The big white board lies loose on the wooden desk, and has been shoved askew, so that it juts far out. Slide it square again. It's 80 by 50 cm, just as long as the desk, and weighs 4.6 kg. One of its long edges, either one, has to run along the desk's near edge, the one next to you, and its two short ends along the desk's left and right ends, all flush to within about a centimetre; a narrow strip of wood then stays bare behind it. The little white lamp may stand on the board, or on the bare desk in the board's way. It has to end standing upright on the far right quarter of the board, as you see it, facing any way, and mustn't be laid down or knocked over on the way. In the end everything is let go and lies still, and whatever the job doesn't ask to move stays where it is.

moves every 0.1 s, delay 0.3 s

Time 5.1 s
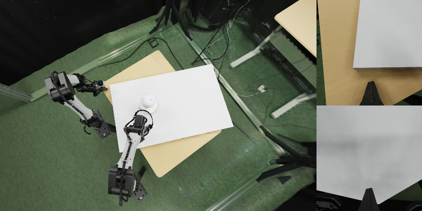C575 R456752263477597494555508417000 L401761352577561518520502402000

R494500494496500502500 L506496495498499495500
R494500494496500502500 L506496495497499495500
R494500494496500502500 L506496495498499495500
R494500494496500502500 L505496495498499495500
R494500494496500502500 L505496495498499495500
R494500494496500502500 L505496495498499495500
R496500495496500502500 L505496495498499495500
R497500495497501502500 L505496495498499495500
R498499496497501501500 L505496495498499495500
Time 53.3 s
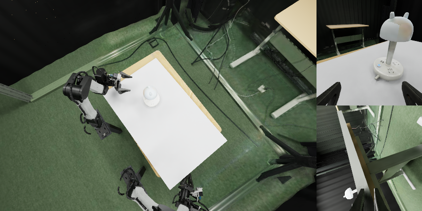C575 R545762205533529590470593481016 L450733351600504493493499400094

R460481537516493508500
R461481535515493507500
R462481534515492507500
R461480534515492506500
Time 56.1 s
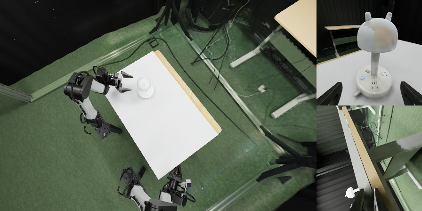C575 R529761218536528589468593483016 L454731350599503489489500401087

R501468484498503495526 L529506493497507500495
R500465486497503494513 L526507494497506500495
R495462490498503495529 L522507493498505500490
R488466494499503499529 L516506495498503500495
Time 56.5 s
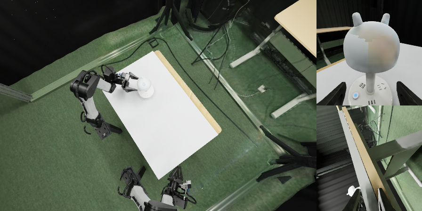C575 R530760216535528589467593485034 L465730347597502476476501403076

R485468496500503502515 L514507496498502500494
R485475497500503502500 L513508496
R486482497500502503524 L512508496498502500495
R487487497501502504524 L511508496498502500490
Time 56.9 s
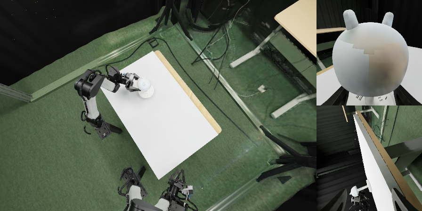C575 R530747213540527587472595483069 L471730346595501470470501405067

R488488497500502503512 L510508497498502500490
R491488498 L509508496498501500494
R493489498 L508507496
R495490497499502499500 L508507496499501500500
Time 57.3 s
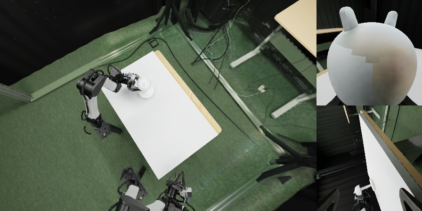C575 R527740212542528587470594485092 L473730345595501468468500405056

R496490496 L508508496
R496489496 L509508497
R496491496 L508509497498501501500
R497494497 L507509498498501501495
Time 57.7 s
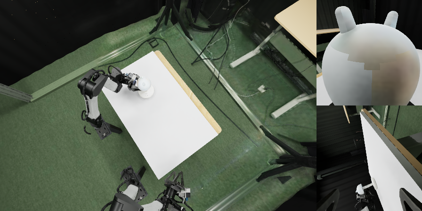C575 R525737212542528586469594485093 L474730345594500467467501406052

R499495497 L506510498498500501495
R500496497 L505511497497500501490
R501495496499501497500 L505510497497500501490
R501495496498501497500 L505510497497500501490
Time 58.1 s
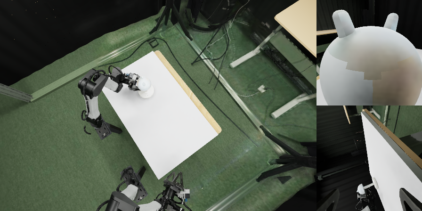C575 R524735212543528586468594486093 L475730344594500466466502406049

R502495496498501497500 L505509497498500501490
R502495497498501497500 L505509497498500501490
R502496497498501497500 L505509497498500501490
R501496497499501497500 L505509497498500501490
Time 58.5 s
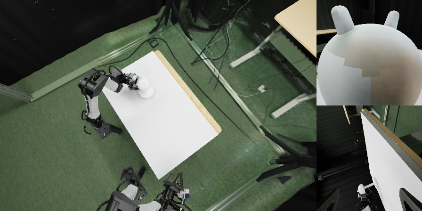C575 R524735212543528586467593486093 L475730344594500466466501406034

R501497497 L505509497498501501490
R501497497 L505509496498501501490
R501497497 L504508496498501501495
R501497497 L504508496498501501495
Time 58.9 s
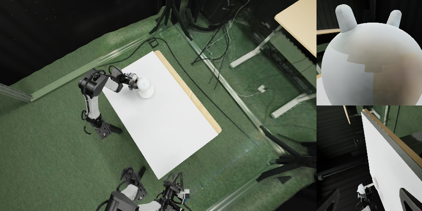C575 R524735212543528586468594486093 L475730345594500467467501406021

R501497497 L504508496498501501495
R501497497 L504508496498501501505
R501497497 L504508496
R500497498 L504508496
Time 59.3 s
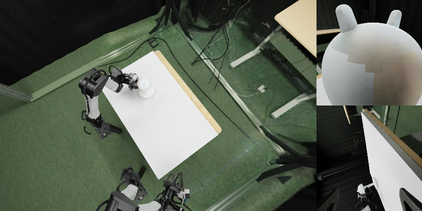C575 R524735212543528586468594486093 L475730345594500467467501406020

L503508496
L502508497
L500508498497500502500
L500508498497500502500
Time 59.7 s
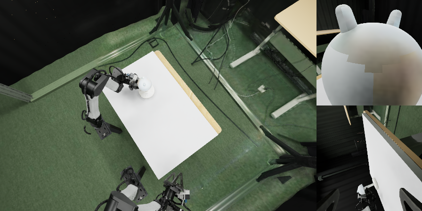C575 R524734211544528585469594486093 L476730344594500466466502406020

L502487497500500501500
L503467497502500499500
L515465488
L525466480503501498500
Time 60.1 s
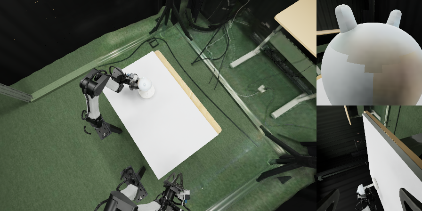C575 R524734211544528585469594486093 L476730344594500466466502406020

L527473480504500497500
L529479481504499497500
L530479484505498496500
L529478486506497495500
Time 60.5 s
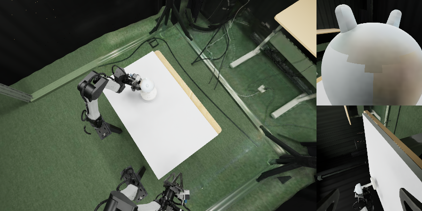C575 R524734211544528585469594485093 L482726339593500462462498407020

L532476485507498493500
L534474486508497493500
L533475488507497492500
L533477487506496493500
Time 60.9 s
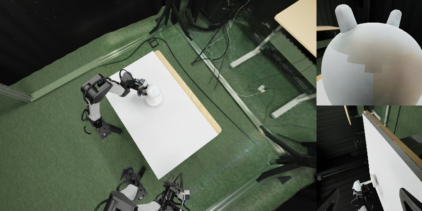C575 R524734211544528585469594485093 L492727330591502460460495409020

L534479487506496493500
L533481488505496494500
L535482488505496494500
L536482487505495493500
